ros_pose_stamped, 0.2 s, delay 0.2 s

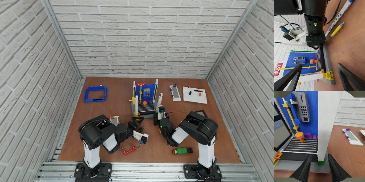R 355 -79 66, 95 18 -25, 19 -98 2, 42. L 256 33 80, 61 -76 -23, -31 3 -95, 88. Camera -121 68 897, 62 0 -78, 1 -100 1
right_pose: {position: {x: 0.3549, y: -0.0795, z: 0.0663}, orientation: {x: -0.786, y: -0.082, z: -0.611, w: 0.050}}
right_gripper: {position: 0.0420}
left_pose: {position: {x: 0.2557, y: 0.0325, z: 0.0805}, orientation: {x: -0.342, y: 0.705, z: -0.606, w: 0.141}}
left_gripper: {position: 0.0882}

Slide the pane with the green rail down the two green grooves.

right_pose: {position: {x: 0.3558, y: -0.0800, z: 0.0818}, orientation: {x: -0.772, y: -0.068, z: -0.630, w: 0.059}}
right_gripper: {position: 0.0429}
left_pose: {position: {x: 0.2556, y: 0.0324, z: 0.0806}, orientation: {x: -0.341, y: 0.704, z: -0.607, w: 0.141}}
left_gripper: {position: 0.0877}
